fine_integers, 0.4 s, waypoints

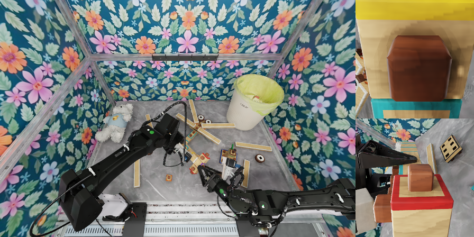R 138 -49 223, 79 58 -20, 22 -57 -79, 52. L 265 40 201, 27 -52 -81, -54 62 -57, 31. Camera -46 62 799, 62 0 -78, 0 -100 0
13788,-4862,22276,-18933,2899,-11133,5167,26502,3967,20071,-9623,27479,-9341,3120

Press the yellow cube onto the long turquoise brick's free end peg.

13589,-4591,22260,-18955,2748,-10952,5168,25987,3345,20437,-9544,27693,-9860,0
